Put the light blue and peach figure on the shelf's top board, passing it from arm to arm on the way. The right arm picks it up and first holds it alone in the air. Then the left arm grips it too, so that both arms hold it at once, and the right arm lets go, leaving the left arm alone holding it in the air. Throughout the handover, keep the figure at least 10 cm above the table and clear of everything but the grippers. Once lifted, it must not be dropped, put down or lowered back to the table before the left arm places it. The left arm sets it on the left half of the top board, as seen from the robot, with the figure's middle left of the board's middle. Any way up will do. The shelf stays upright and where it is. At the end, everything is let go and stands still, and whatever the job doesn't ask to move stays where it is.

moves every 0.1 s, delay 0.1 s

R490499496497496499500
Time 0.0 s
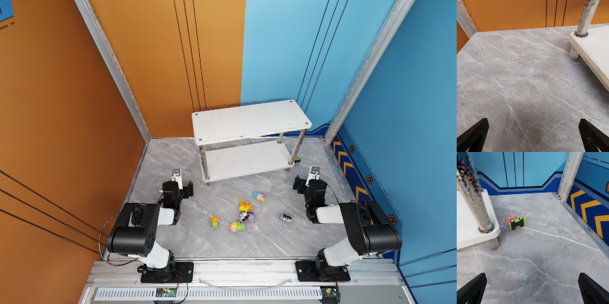C550 R602703376528536589596490473097 L439709377495543590600506503096

R480499492494492499500
R467499486491488498494
R459502483488485498494
R463508482486486497500
R464512481484486496500
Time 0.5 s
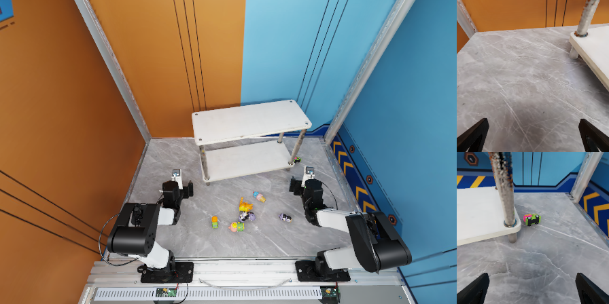C550 R591700372516541590599488488091 L439709377495543590600506503096

R463511481484486496500
R463506485486487497500
R462502485487486497493
R461501484486485497493
R470501486488487497500
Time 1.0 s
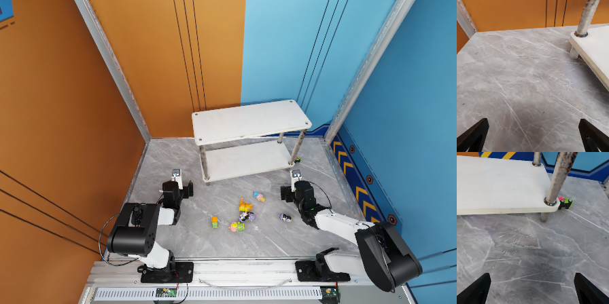C550 R576704366502556583598484509085 L439709377495543590600506503096

R470499486487486497500
R468499484485484496500
R463497483483480496493
R461495482482478496493
R466498481481478496493
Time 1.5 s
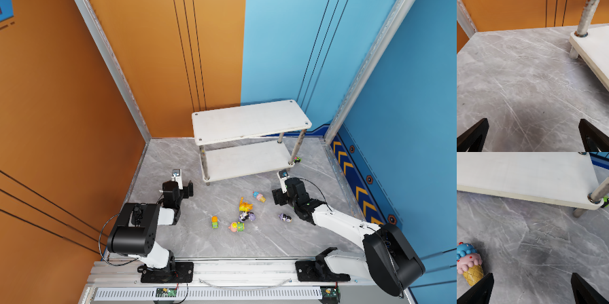C550 R563702362488568572594484531078 L439709377495543590600506503096

R469503479480478495500
R472506479479477495495
R475506479480478495500
R481504483484483496500
R483504484486484497500
